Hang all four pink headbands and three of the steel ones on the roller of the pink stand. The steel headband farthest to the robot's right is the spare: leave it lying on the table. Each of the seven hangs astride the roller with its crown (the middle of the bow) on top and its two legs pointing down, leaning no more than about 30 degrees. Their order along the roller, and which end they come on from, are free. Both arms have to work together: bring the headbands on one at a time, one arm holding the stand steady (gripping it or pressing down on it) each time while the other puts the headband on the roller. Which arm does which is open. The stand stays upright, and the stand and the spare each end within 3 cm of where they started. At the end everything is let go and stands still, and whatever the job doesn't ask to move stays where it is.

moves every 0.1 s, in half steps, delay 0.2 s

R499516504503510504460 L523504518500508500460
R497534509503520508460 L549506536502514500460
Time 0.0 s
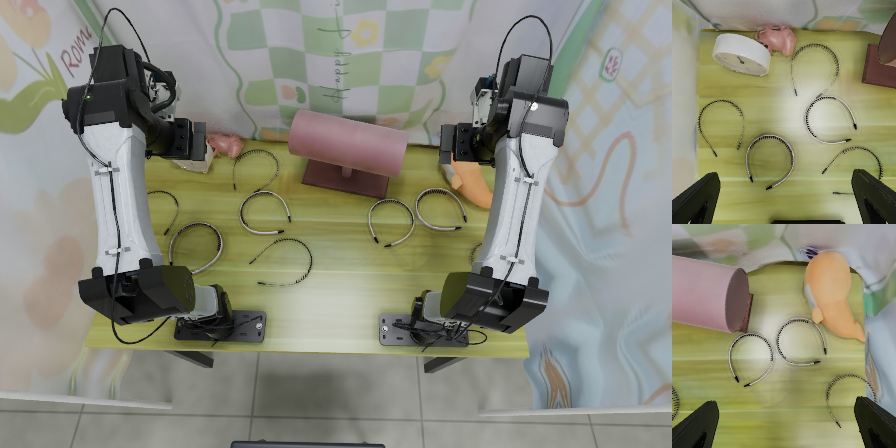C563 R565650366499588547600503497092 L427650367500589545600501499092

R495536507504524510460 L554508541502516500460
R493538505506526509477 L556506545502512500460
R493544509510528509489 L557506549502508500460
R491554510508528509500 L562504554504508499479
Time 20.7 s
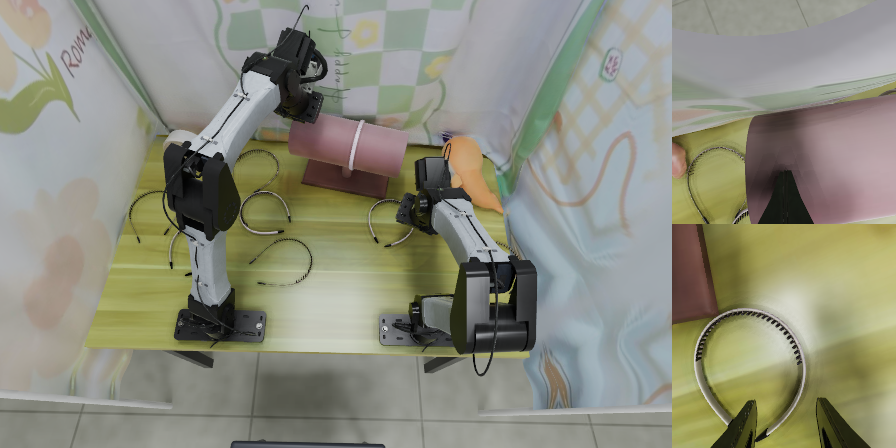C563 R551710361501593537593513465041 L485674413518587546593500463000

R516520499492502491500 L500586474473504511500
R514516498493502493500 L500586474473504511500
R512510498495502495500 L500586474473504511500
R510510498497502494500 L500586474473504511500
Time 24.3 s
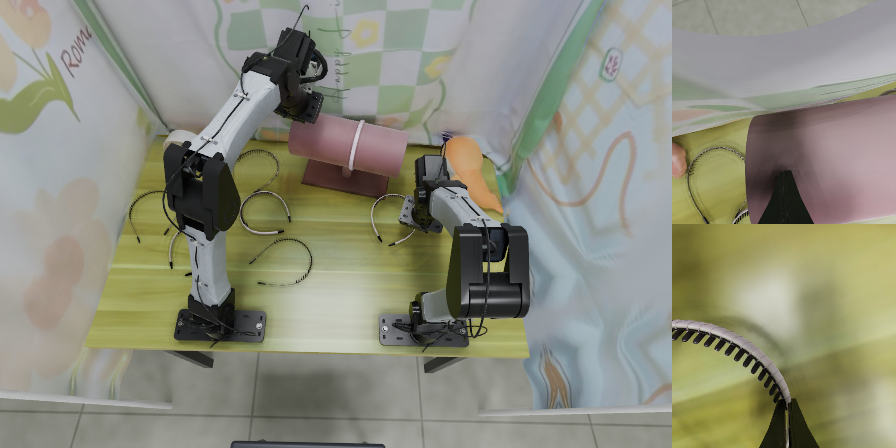C563 R555716360505596527595503470004 L485674413518587546593500463000

R437500442509458503497 L500586474473504511500
R445514453500464500497 L500586474473504511500
R457522465491472497497 L500586474473504511500
R474536480479482495497 L500586474473504511500
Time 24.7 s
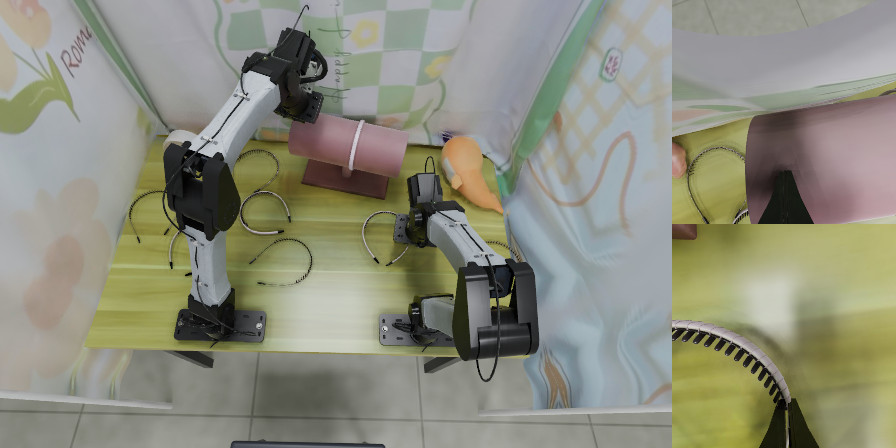C563 R547717350500596529599503490004 L485674413518587546593500463000

R486546488471490495497 L500586474473504511500
R493530495479494497497 L500586474473504511500
R492502512494496501497 L500586474473504511500
R500500500500500500497 L500586474473504511500
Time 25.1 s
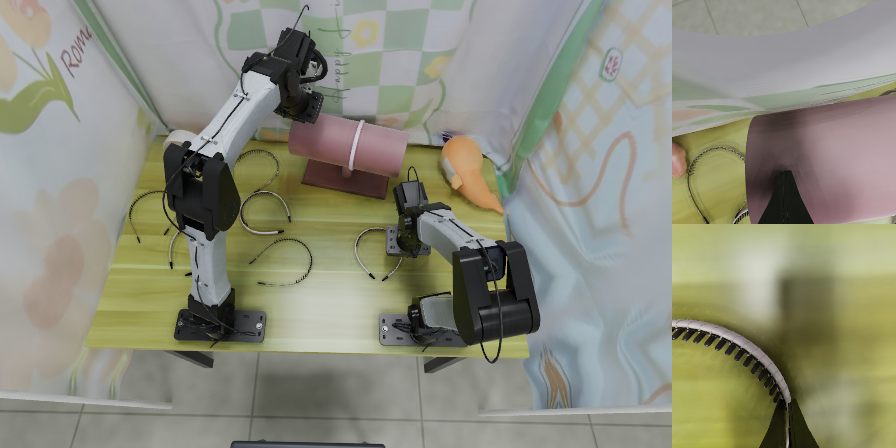C563 R545724347501599516600500496004 L485674413518587546593500463000

R500500500 L500586474473504511500
L500586474473504511500
L500586474473504511500
R500500498500500500521 L500586474473504511500
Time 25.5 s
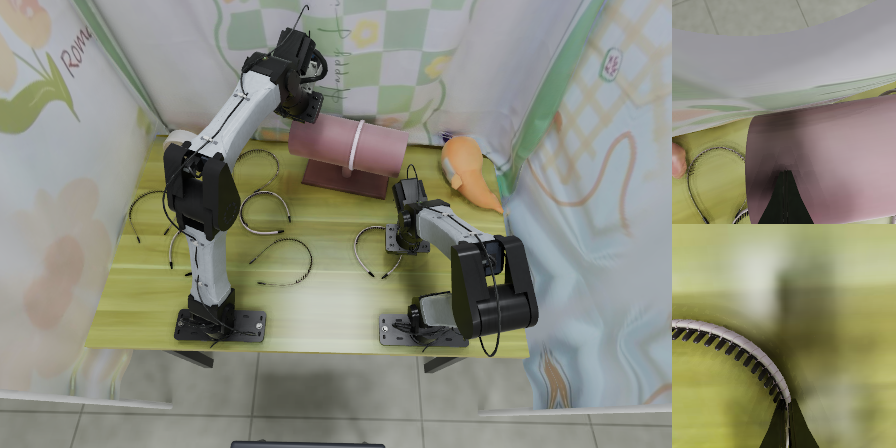C563 R545724347501599516600500496004 L485674413518587546593500463000

R500500498500500500521 L500586474473504511500
R500500498500500500514 L500586474473504511500
R497500496 L500586474473504511500
R495500497 L500586474473504511500
R497500496 L500586474473504511500
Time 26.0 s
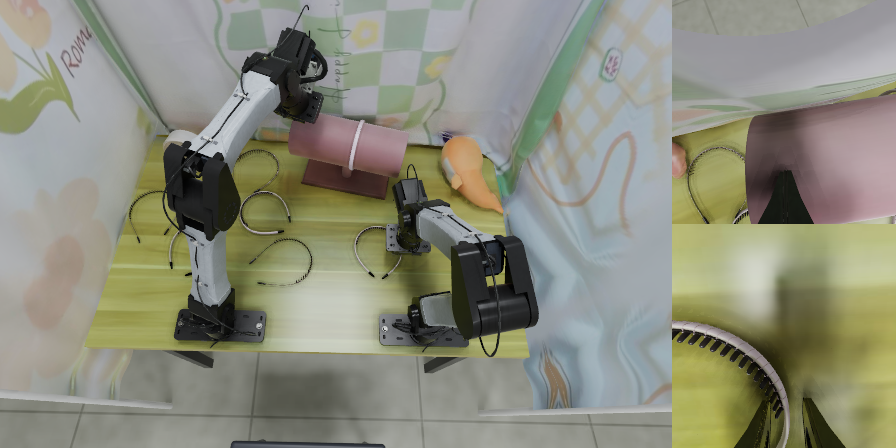C563 R546724347502599517600498496023 L485674413518587546593500463000

R496480501515500506500 L500586474473504511500
R496458503530500507500 L500586474473504511500
R493444509536506508500 L500586474473504511500
R491440518536512510500 L500586474473504511500
R488456510522526508500 L500586474473504511500
R485466507512536508500 L500586474473504511500
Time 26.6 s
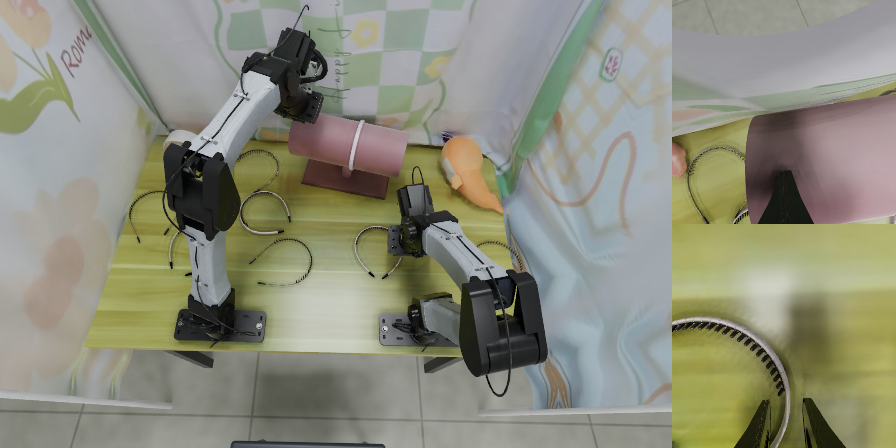C563 R545717348498594533600504495023 L485674413518587546593500463000

R482474511505548507519 L500586474473504511500
R479468522506556509519 L500586474473504511500
R475464533508560509508 L500586474473504511500
R470460540510560509500 L500586474473504511500
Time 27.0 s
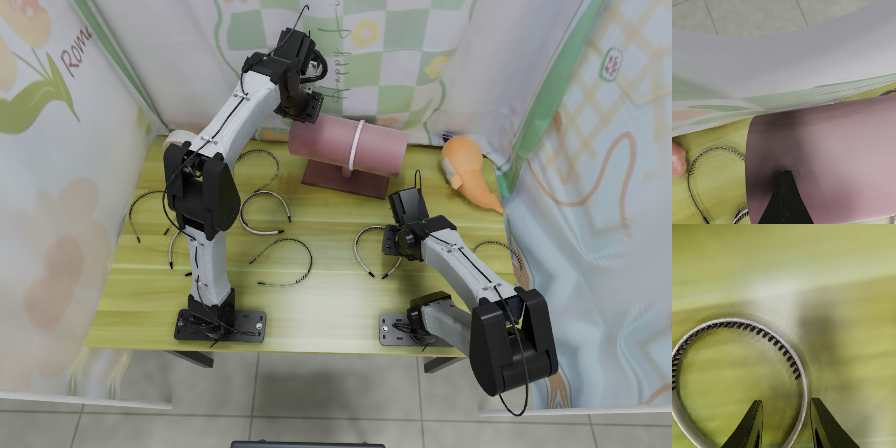C563 R541716346501594533598506479041 L485674413518587546593500463000

R466464540508560509500 L500586474473504511500
R464466541508560511500 L500586474473504511500
R462470541508560511500 L500586474473504511500
R460472541506560511500 L500586474473504511500
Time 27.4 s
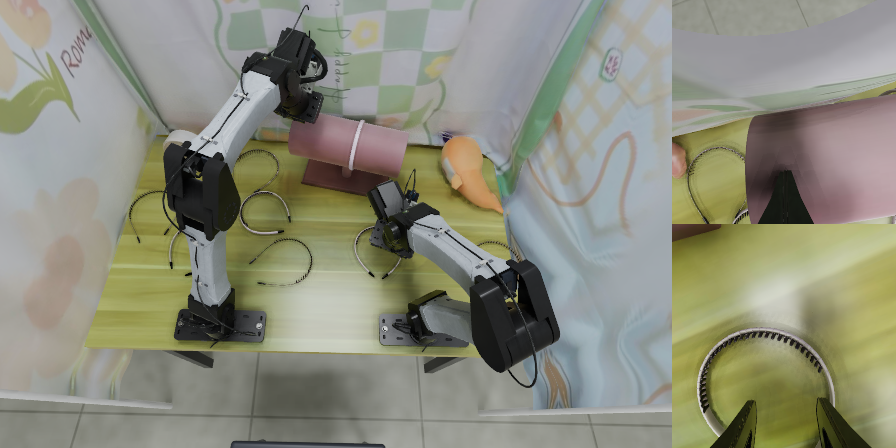C563 R536714348507595530589508456042 L485674413518587546593500463000

R461474543504560511500 L500586474473504511500
R459476546504558511500 L500586474473504511500
R461480545504558513500 L500586474473504511500
R465484543504554513500 L500586474473504511500
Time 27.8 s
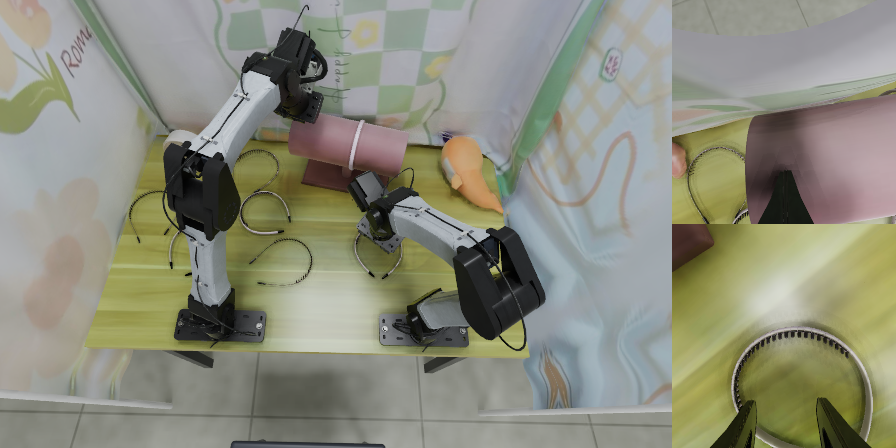C563 R530713352511596525574509433042 L485674413518587546593500463000

R474484535506542511500 L500586474473504511500
R475484533504536511500 L500586474473504511500
R477486530502534512500 L500586474473504511500
R475488533502532512500 L500586474473504511500
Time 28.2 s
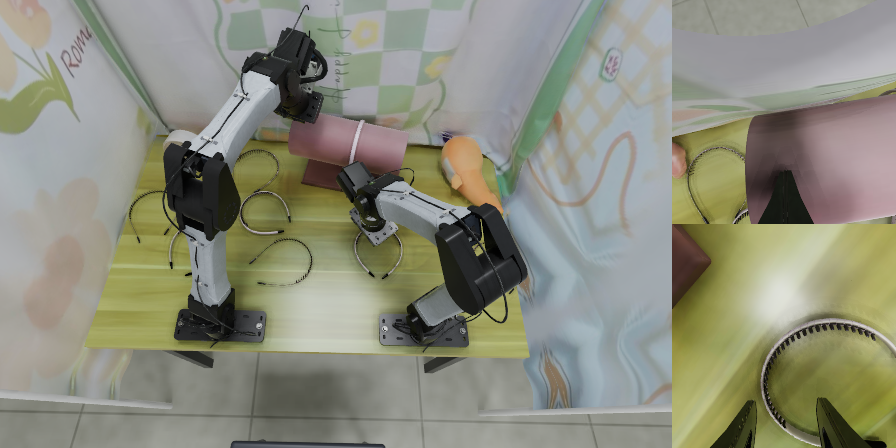C563 R526713355512597522557511419042 L485674413518587546593500463000

R480486528504526510500 L500586474473504511500
R485488529502526510500 L500586474473504511500
R487488531502528510500 L500586474473504511500
R488492535500532512500 L500586474473504511500
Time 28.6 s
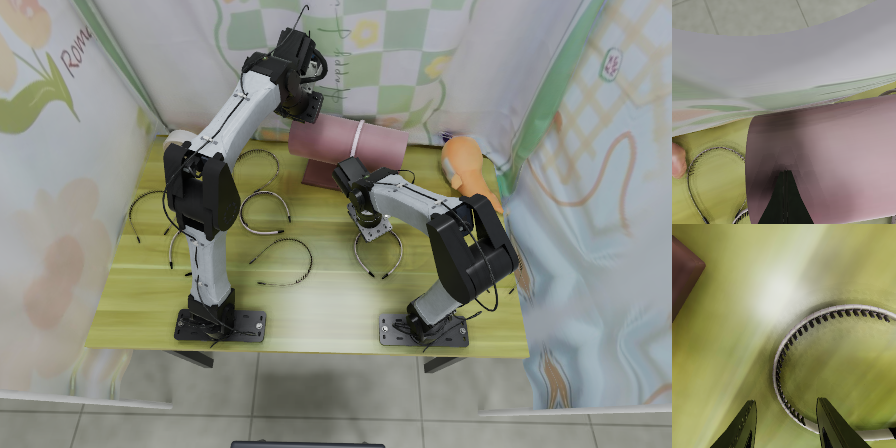C563 R524714357511598519546512412042 L485674413518587546593500463000

R491490532502528510500 L500586474473504511500
R495488527503520508500 L500586474473504511500
R494484523503512506500 L500586474473504511500
R496484523505508503500 L500586474473504511500
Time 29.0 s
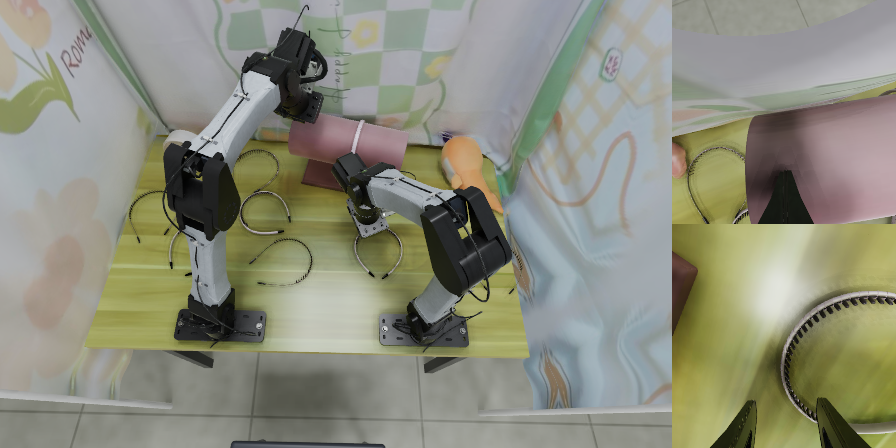C563 R523715359509598516536512407042 L485674413518587546593500463000

R496484523505506503500 L500586474473504511500
R496486523505506503500 L500586474473504511500
R497488517504504501500 L500586474473504511500
R500494510 L500586474473504511500
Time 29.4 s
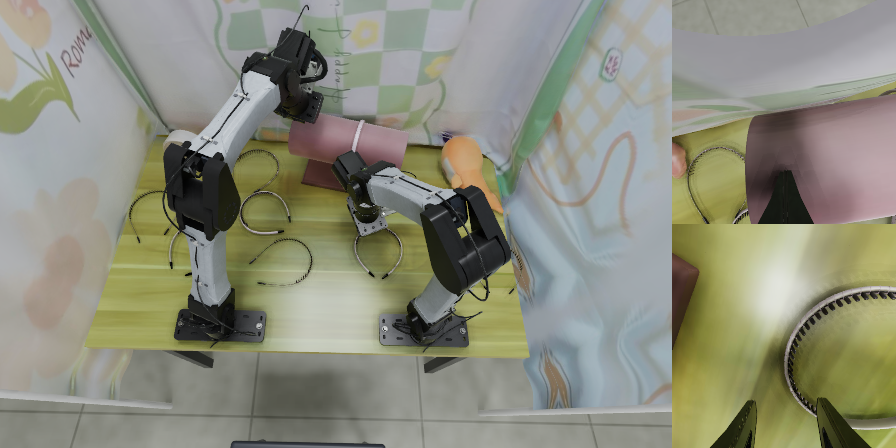C563 R522714360508598517533513407042 L485674413518587546593500463000

R501498504 L500586474473504511500
L500586474473504511500
L500586474473504511500
L500586474473504511500
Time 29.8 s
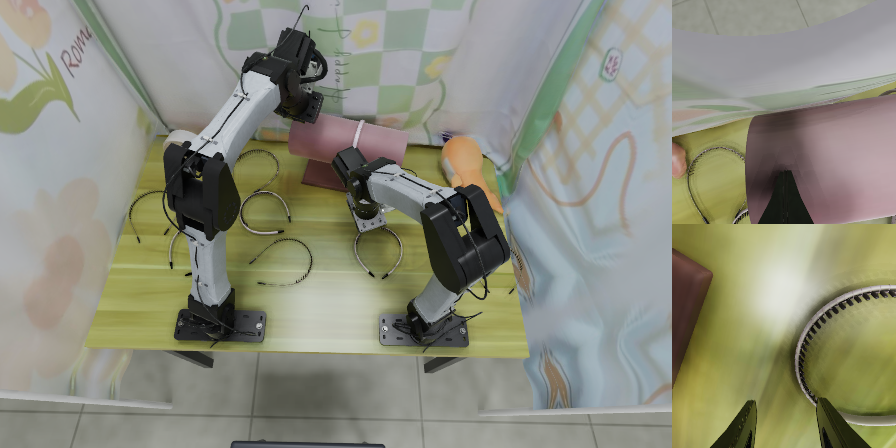C563 R522713361508598517532514406042 L485674413518587546593500463000

R519516503493506495500 L500586474473504511500
R535536502486510490500 L500586474473504511500
R531546501482508489500 L500586474473504511500
R516544497484502491500 L500586474473504511500
R502532500489498494500 L500586474473504511500
R500526500491498495500 L500586474473504511500
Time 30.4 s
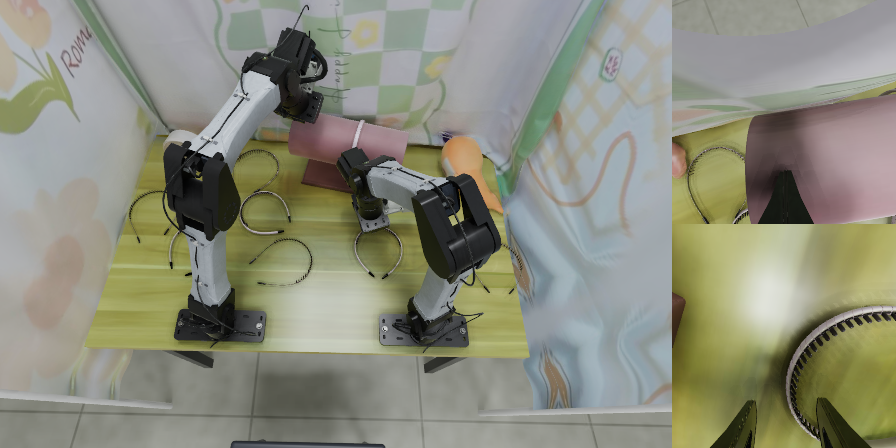C563 R526720361514599507528503404042 L485674413518587546593500463000

R500518502495498497500 L500586474473504511500
R500514502 L500586474473504511500
R500508502 L500586474473504511500
R500504502 L500586474473504511500
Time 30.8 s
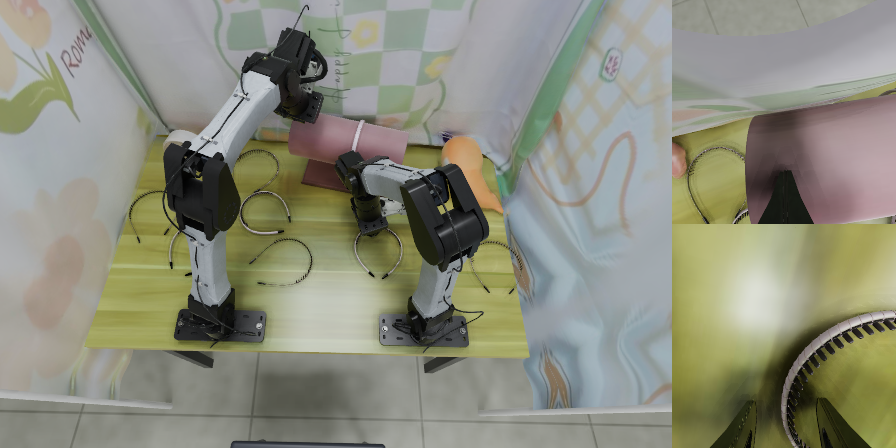C563 R527723361516599503528498404042 L485674413518587546593500463000

R500504502500498498460 L500586474473504511500
R500504502500498498460 L500586474473504511500
R500502502500498500484 L500586474473504511500
L500586474473504511500
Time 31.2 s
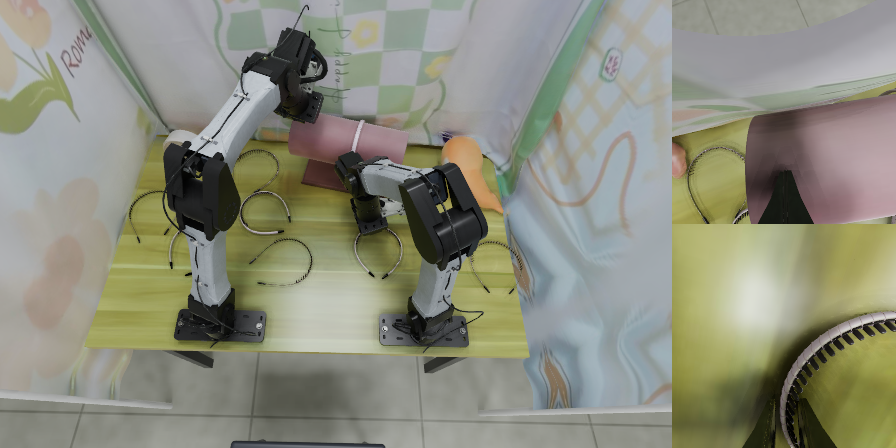C563 R527724361516599503528498404005 L485674413518587546593500463000

L500586474473504511500
L500586474473504511500
R500470500511498504496 L500586474473504511500
R500438500522498510496 L500586474473504511500
R498422488531486515496 L500586474473504511500
R497424470533476515496 L500586474473504511500
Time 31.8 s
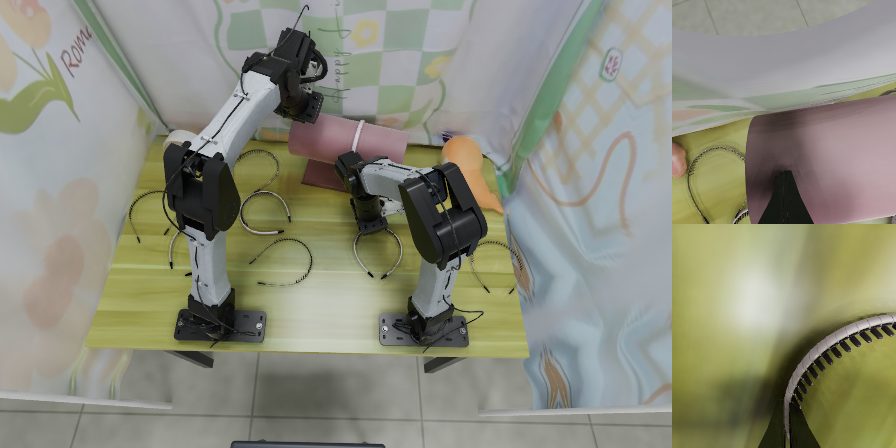C563 R526721362515599506528502404005 L485674413518587546593500463000

R501438459528466511496 L500586474473504511500
R503446459526460510496 L500586474473504511500
R507444470528456509496 L500586474473504511500
R510444478528454511496 L500586474473504511500
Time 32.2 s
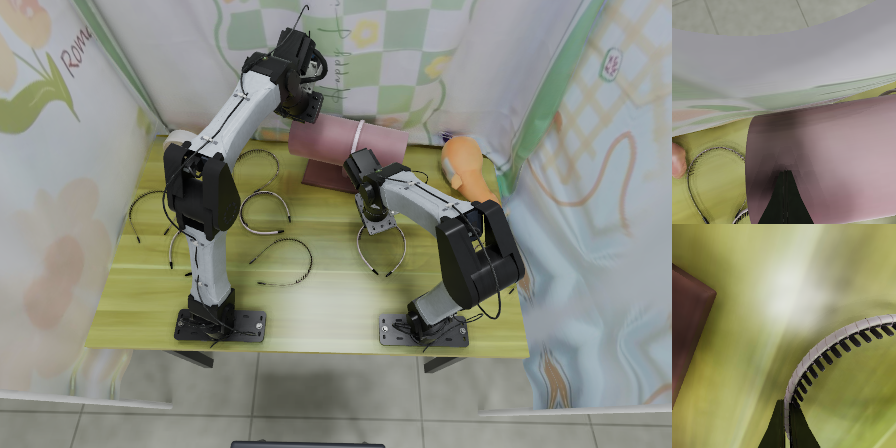C563 R527708359504596526537523410005 L485674413518587546593500463000

R516446487526454512496 L500586474473504511500
R523448494526454512496 L500586474473504511500
R523448504527452514496 L500586474473504511500
R522448508525450514496 L500586474473504511500
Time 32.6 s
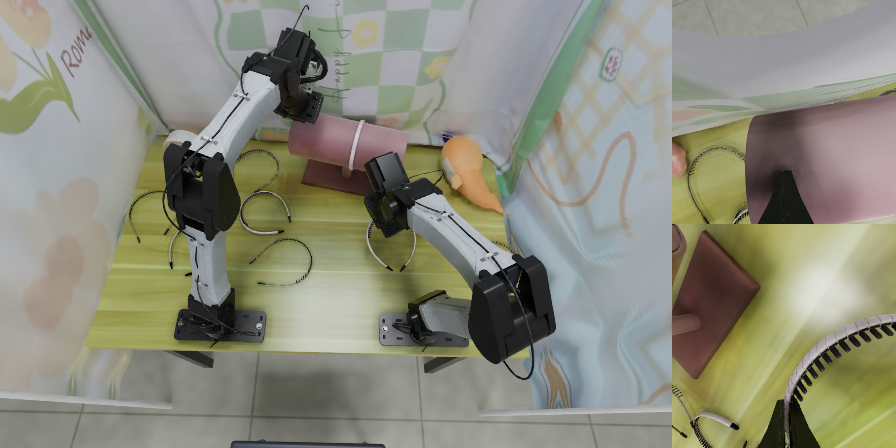C563 R531697359491590543550541424005 L485674413518587546593500463000

R521450515525446516496 L500586474473504511500
R518444523529442517496 L500586474473504511500
R512432534534440521496 L500586474473504511500
R508418545538438522496 L500586474473504511500
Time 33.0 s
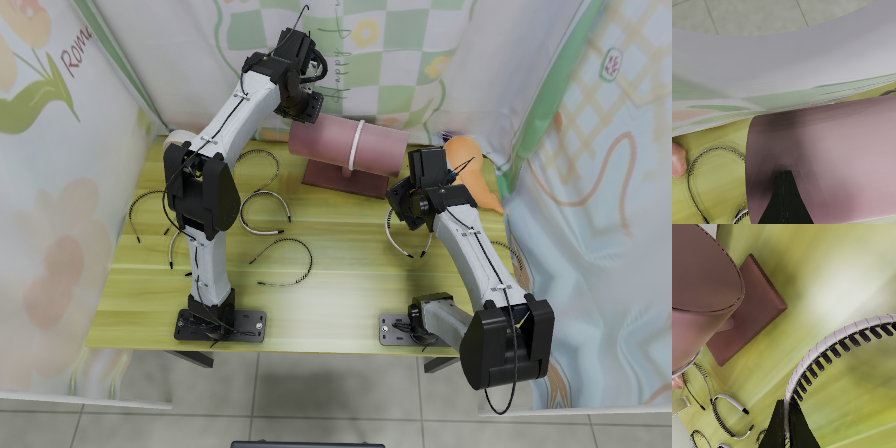C563 R540691363479584550557552436005 L485674413518587546593500463000

R503416552541438523496 L500586474473504511500
R503420552541438523496 L500586474473504511500
R498424549539438526496 L500586474473504511500
R497424551541440525496 L500586474473504511500
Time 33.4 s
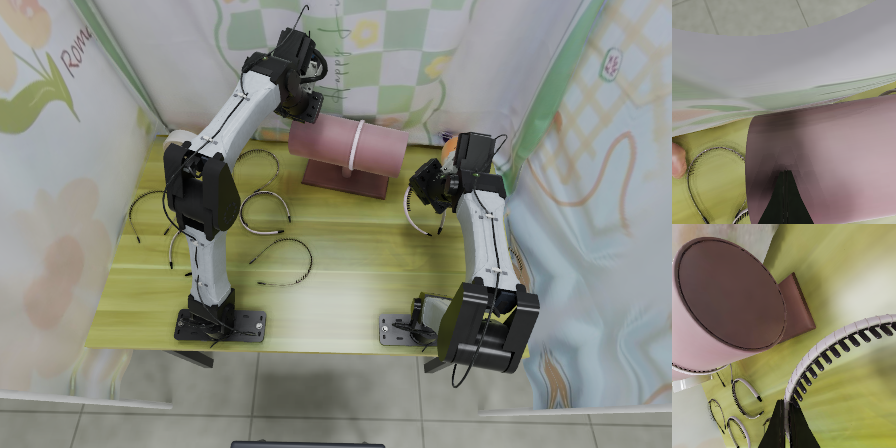C563 R547682372460573555562566457005 L485674413518587546593500463000

R491426552543442525496 L500586474473504511500
R488426551543444525496 L500586474473504511500
R482432548543444527496 L500586474473504511500
R478436546545446527496 L500586474473504511500
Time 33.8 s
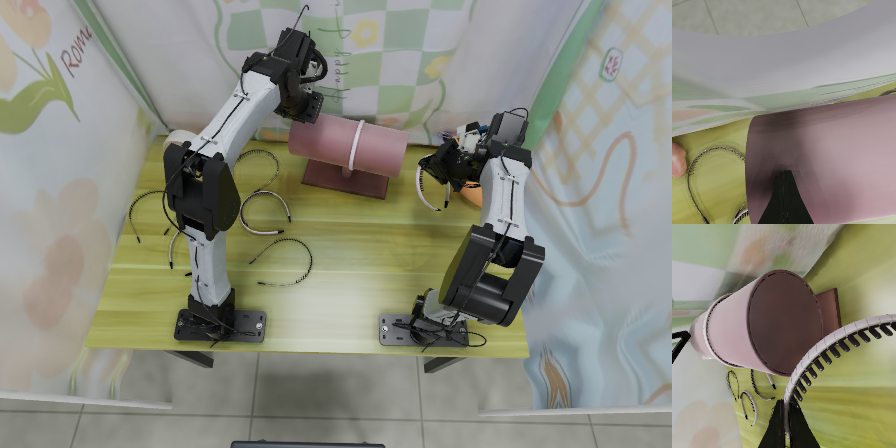C563 R551675381439560552560578480005 L485674413518587546593500463000

R466442540545450527496 L500586474473504511500
R457446534545452525496 L500586474473504511500
R448458525538462522496 L500586474473504511500
R445470520533472517496 L500586474473504511500
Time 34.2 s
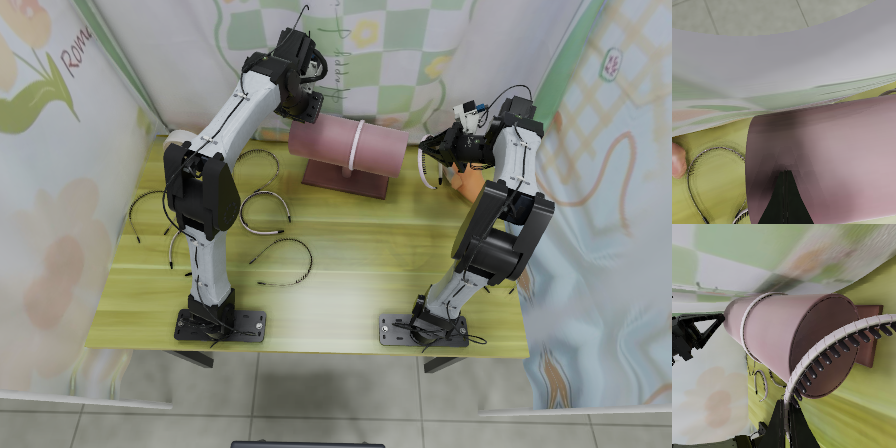C563 R549670389422546542552585503005 L485674413518587546593500463000

R441476512523478514496 L500586474473504511500
R448486503513484514496 L500586474473504511500
R455496500506490513496 L500586474473504511500
R461502495500492514496 L500586474473504511500
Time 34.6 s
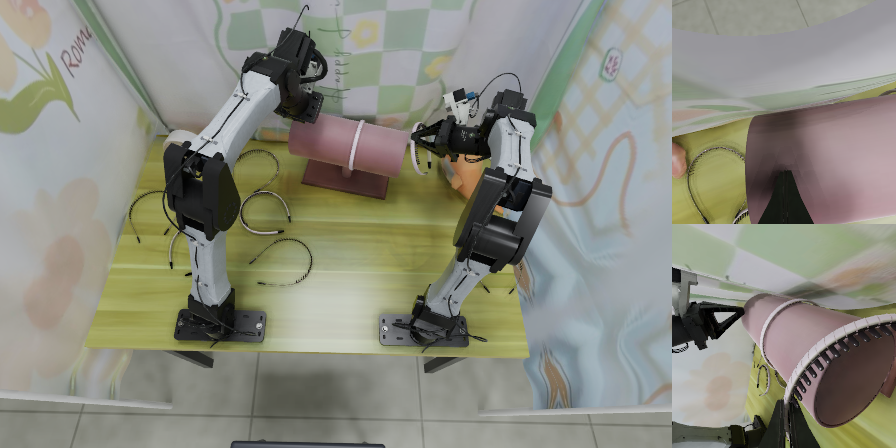C563 R544668393417539540549585520005 L485674413518587546593500463000

R459506487493494515496 L500586474473504511500
R461502488494494513496 L500586474473504511500
R461500486496494513496 L500586474473504511500
R461498486496494513496 L500586474473504511500
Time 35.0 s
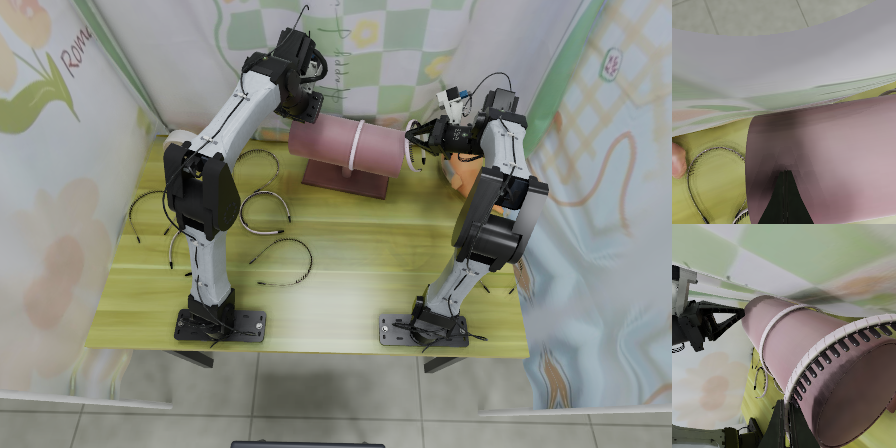C563 R542671394416537540548585522005 L485674413518587546593500463000

R466494481496494511496 L500586474473504511500
R466492479496494511496 L502586473473504511500
R470488481499494508496 L502586473473504511500
R473486482501494508496 L500586474473504511500
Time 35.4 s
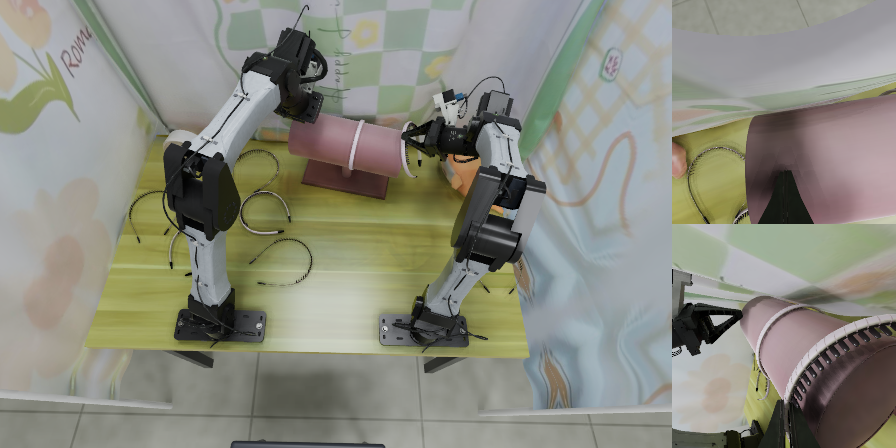C563 R540672395416537540547586520005 L485674413518587546593501463000

R477482482501494508496 L500586474473504511500
R477482482503492508496 L500586474473504511500
R477482486503492506496 L502586473473504511500
R482486489503494506496 L500586474473504511500
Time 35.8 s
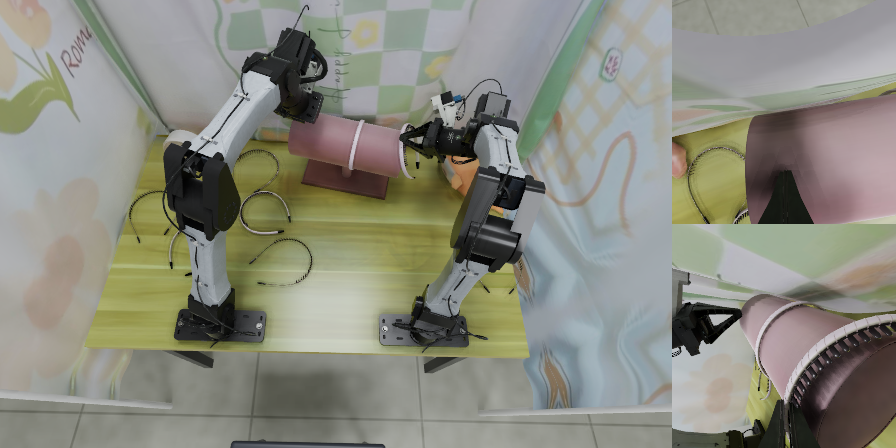C563 R539672394416536539546587519005 L485674413518587546593501463000

R490490491503496504496 L502586473473504511500
R499494496 L502586473473504511500
L502586473473506511500
L500586474473504511500
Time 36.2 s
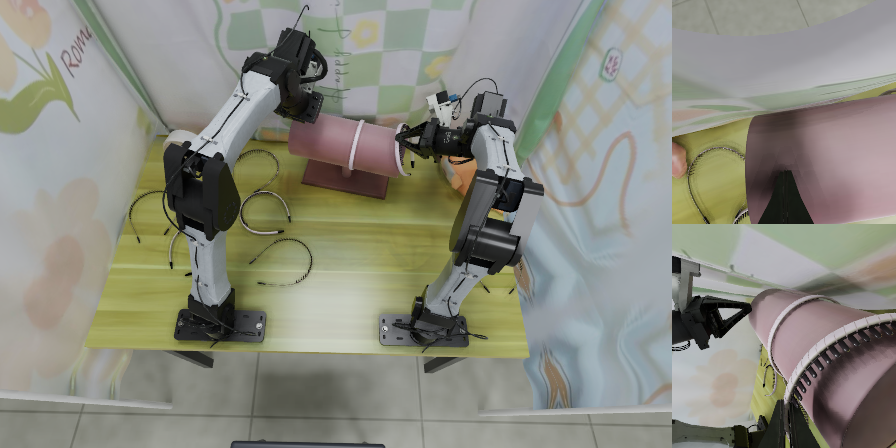C563 R537671393414534537543588521005 L485674413518587546593501463000

L502586473473504511500
L502586473473504511500
R487500506 L500586474473504511500
R471502511498502500496 L500586474473504511500
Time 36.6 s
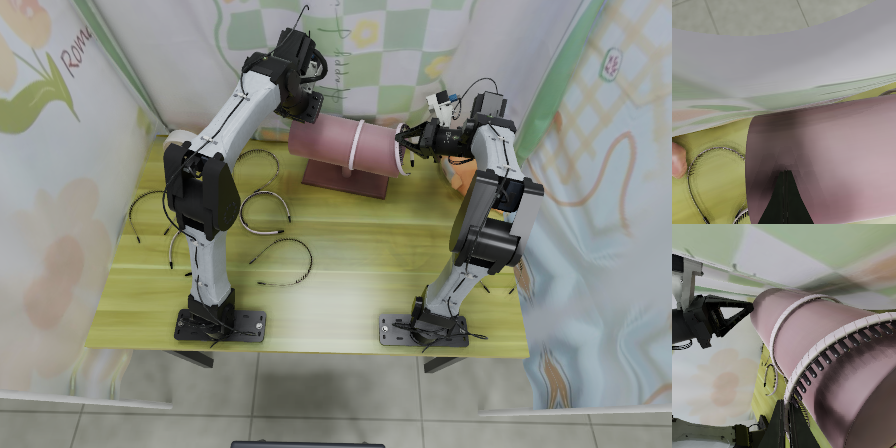C563 R536670393413534537543587522005 L485674413518587546593501463000

R455504512494502499496 L502586473473504511500
R447504509486502500496 L502586473473504509500
R449506511483502493496 L502586473473504509500
R451504512480502487496 L502586473473506511500
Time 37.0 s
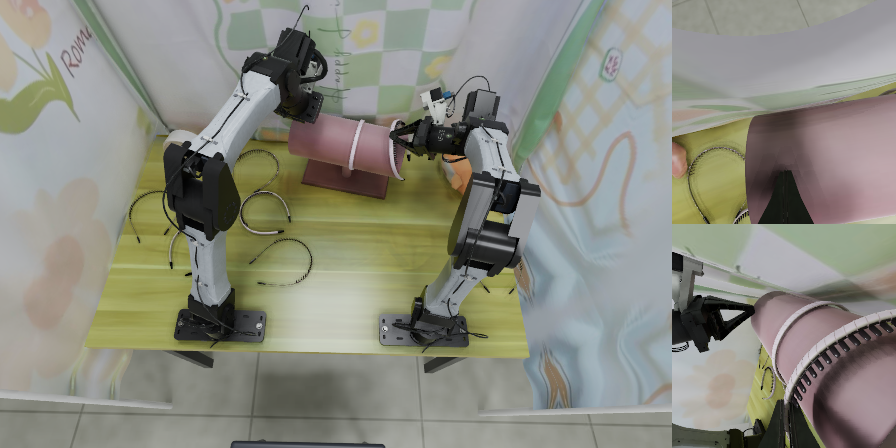C563 R531671395414534537545586524005 L485674413518587546593501463000

R455502522481504481496 L502586473473506509500
R457496536482504477496 L502586473473504509500
R476498535487506484496 L502586473473504511500
R491506530492506489496 L502586473473504511500
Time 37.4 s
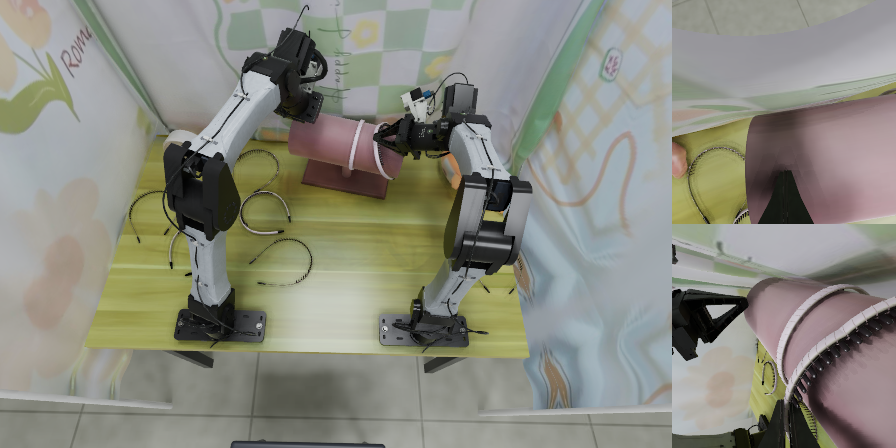C563 R522671394416544531551585516005 L485674413518587546593501463000

R502510524495506495514 L502586473473504509500
R504508522495506497511 L502586473473504509500
R504508522495506497507 L502586473473504511500
R501508520496504499500 L502586473473504509500
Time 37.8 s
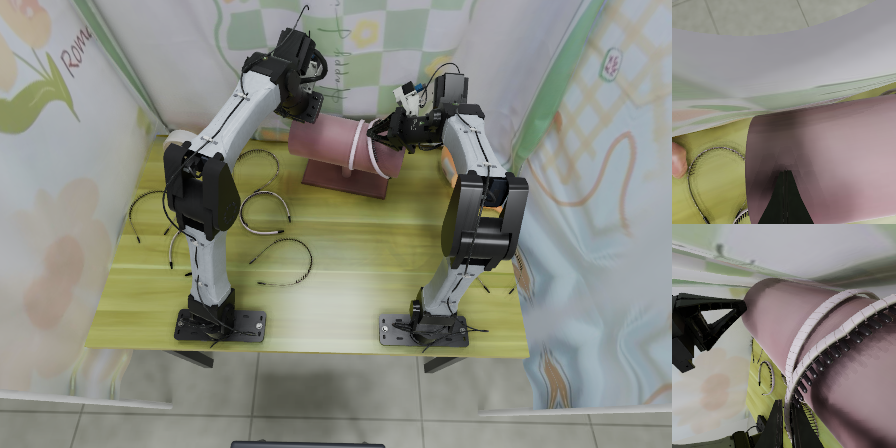C563 R521671396418548531554583514016 L485674413518587546593501463000

R501506516 L500586474473504509500
R500504510 L502586473473504509500
R497500507497504484508 L502586473473504511500
R494498503495506470508 L500586474473504511500
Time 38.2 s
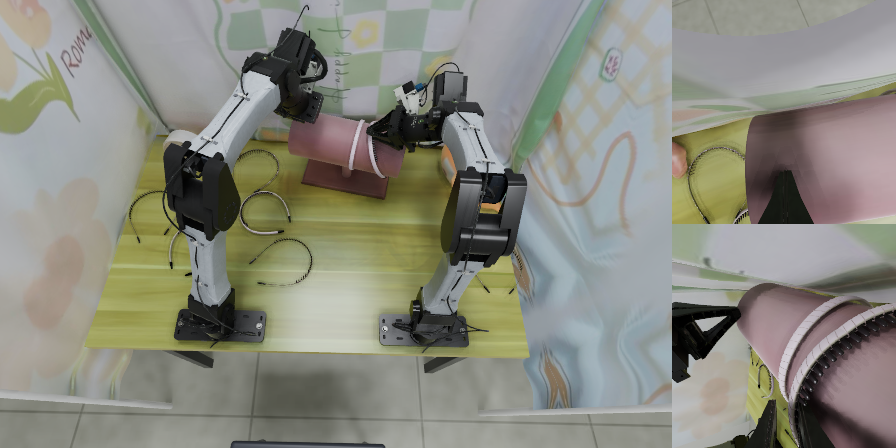C563 R521672398419549531554583511015 L485674413518587546593501463000

R494498503493508459500 L502586473473504509500
R499500506492508455500 L502586473473504509500
R506502509494510452500 L500586474473504509500
R508506509494510452500 L502586473473504509500
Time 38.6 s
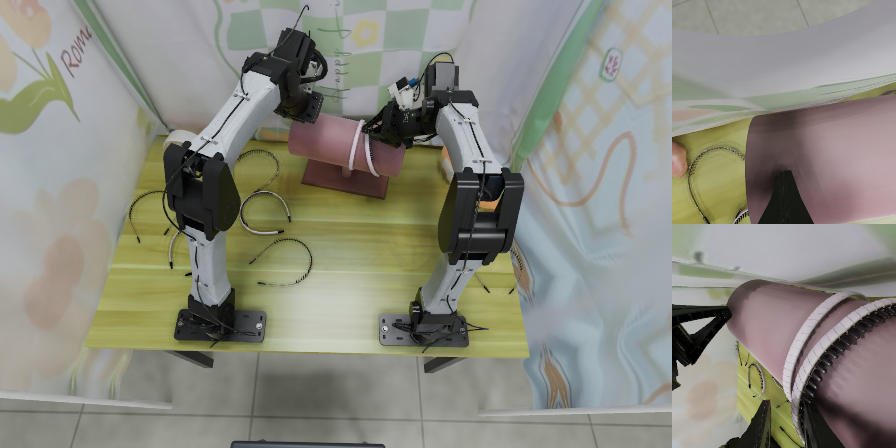C563 R519671397429564529568573506023 L485674413518587546593501463000

R519508507495510460500 L502586473473504511500
R529508505497510468500 L502586473473504511500
R545514500496508478500 L502586473473504509500
R550514495497506484500 L500586474473504509500
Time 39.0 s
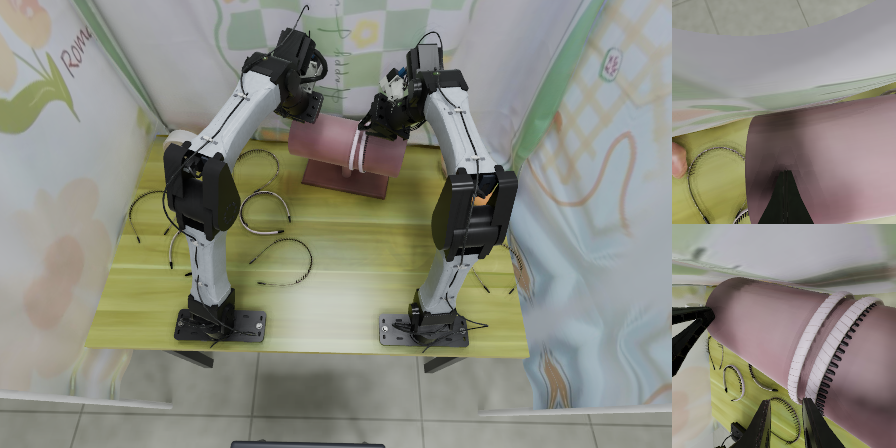C563 R519669397443577529581559502023 L485674413518587546593501463000

R543480489498502490500 L502586473473506509500
R540444485501502494500 L502586473473504509500
R530446495505500495500 L502586473473504511500
R523474502506500497500 L502586473473504509500
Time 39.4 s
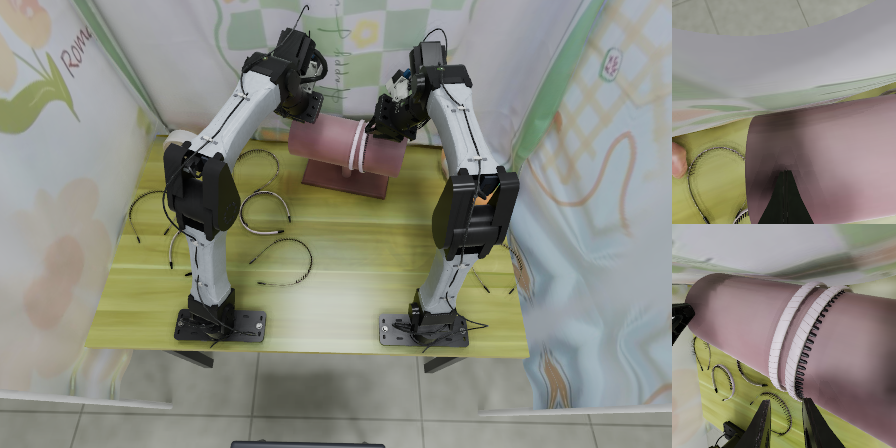C563 R523666394447581527583555498023 L485674413518587546593501463000

R518502501 L500586474473504509500
R518510501 L502586473473504509500
R518510501 L502586473473504511500
R518510501 L502586473473504509500
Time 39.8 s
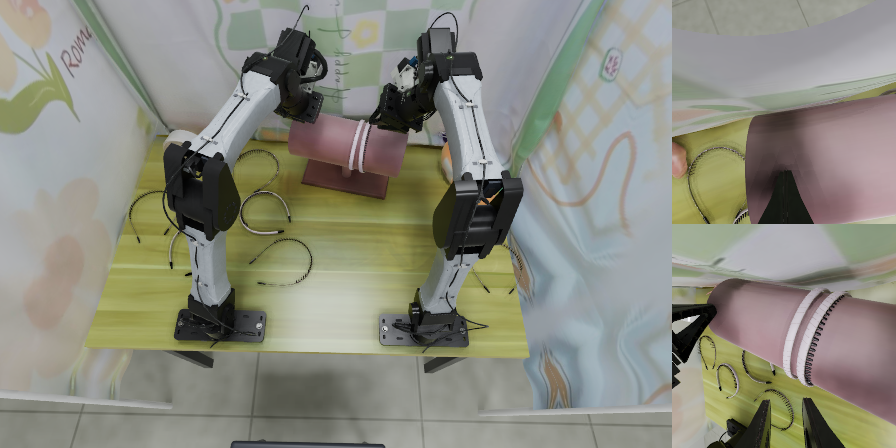C563 R523662395447580529584555500023 L485674413518587546593501463000

R514508500 L502586473473504509500
R506506499 L502586473473504509500
R504506497 L502586473473504509500
R502504498 L502586473473504509500
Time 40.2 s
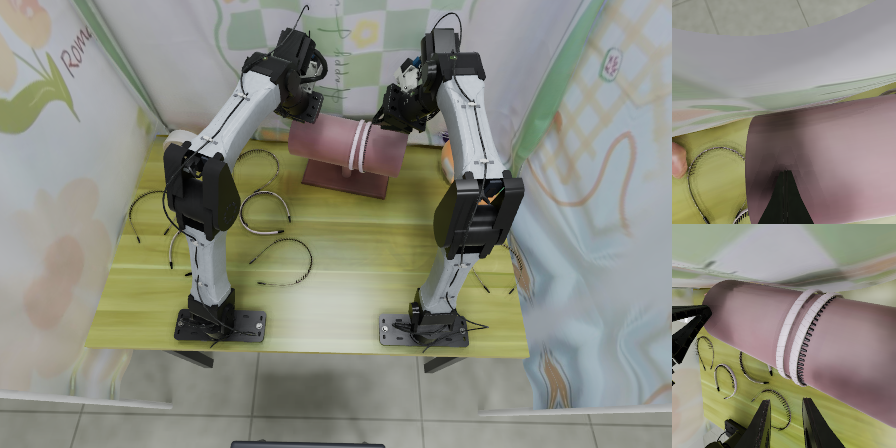C563 R525662395448580529584554500023 L485674413518587546593501463000

R502504498 L502586473473504511500
R502504498 L502586473473504509500
R502504500 L500586474473504509500
R500504500 L502586473473504509500
L502586473473504509500
L502586473473504509500
L502586473473504509500
L502586473473504509500
R493508471507498503500 L502586473473504509500
R484512442511498506500 L502586473473504509500
R483498434513496506500 L502586473473504511500
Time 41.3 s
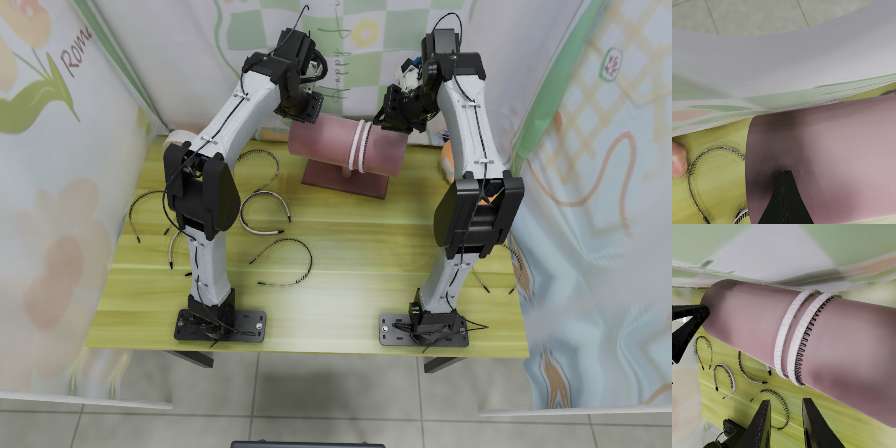C563 R526664395448581529584554500023 L485674413518587546593501463000

R467484437517496507507 L502586473473504509500
R449494442517496507507 L502586473473504509500
R441514439509496507500 L502586473473504509500
R440526443505498505500 L502586473473504509500
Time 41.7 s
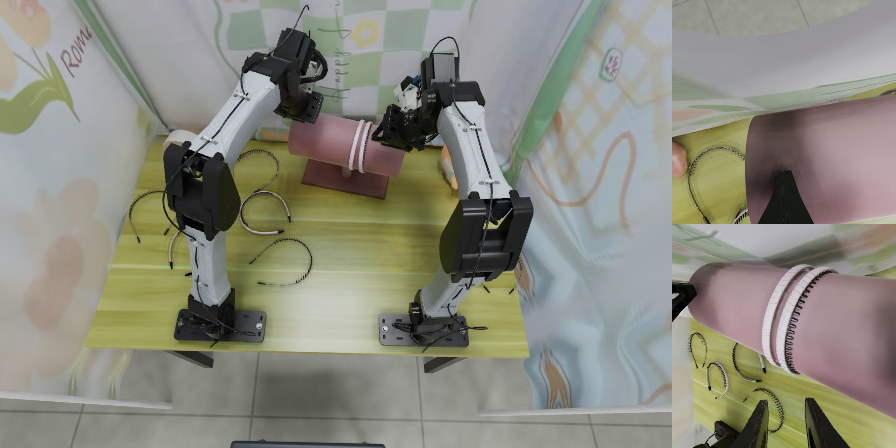C563 R523669386447578534584555505029 L485674413518587546593501463000

R441530451 L502586473473504509500
R441532453 L502586473473504509500
R440532458502504500500 L502586473473504509500
R439534462502506500500 L502586473473504509500
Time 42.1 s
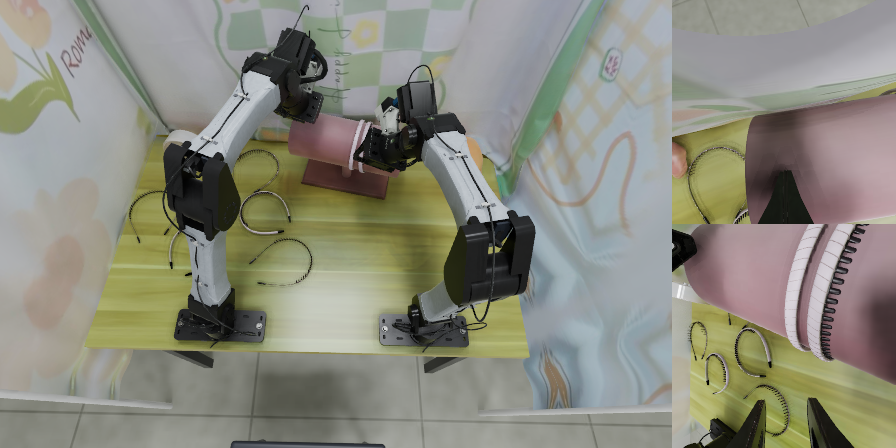C563 R513677379445577533583556509029 L485674413518587546593501463000

R441532463504506499500 L502586473473504511500
R443536465502506498500 L502586473473504509500
R442536469502508498500 L502586473473504509500
R440534472502508498500 L502586473473504509500
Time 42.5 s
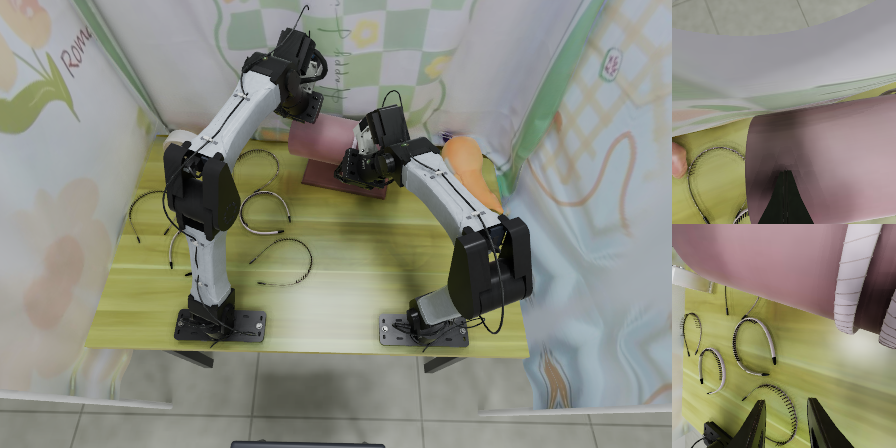C563 R503685373446577533584554510029 L485674413518587546593501463000

R441538474499508496500 L502586473473504509500
R439544478497508494500 L502586473473504509500
R442550482495508493500 L500586474473504511500
R440554482495508493500 L502586473473504509500
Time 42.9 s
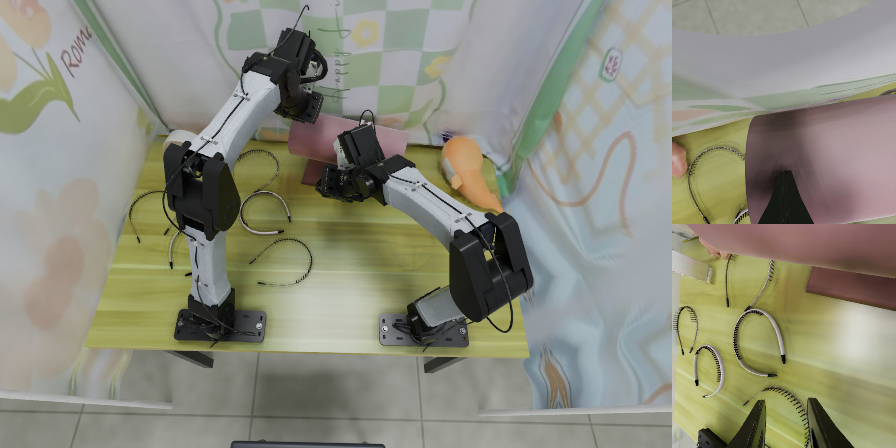C563 R492691369447578534584553512029 L485674413518587546593501463000

R438552482495510493500 L502586473473504509500
R438548484495508493500 L502586473473504509500
R435546489494510491500 L502586473473504509500
R428536496499510492500 L502586473473504509500
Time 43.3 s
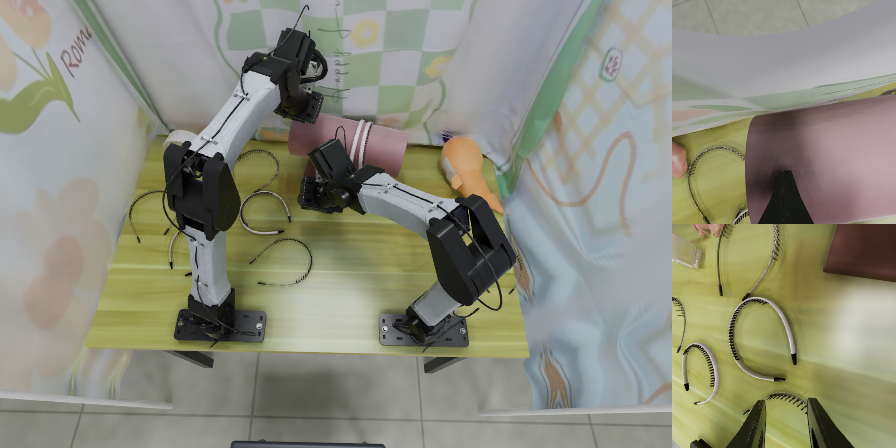C563 R482701365451582531587548509029 L485674413518587546593501463000

R419518504501508496500 L502586473473504511500
R413508513504508497500 L502586473473504509500
R409506516501508496500 L502586473473504509500
R415506513499508494500 L502586473473504509500
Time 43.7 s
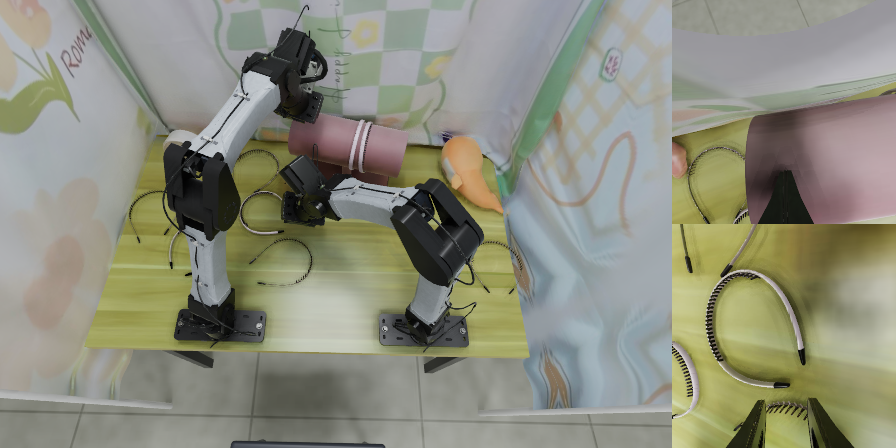C563 R472711363458587527591542506029 L485674413518587546593501463000

R413502515497508492500 L502586473473504509500
R410496521497510492500 L502586473473506509500
R411492523499508494500 L502586473473504509500
R434488517502508498500 L502586473473504509500
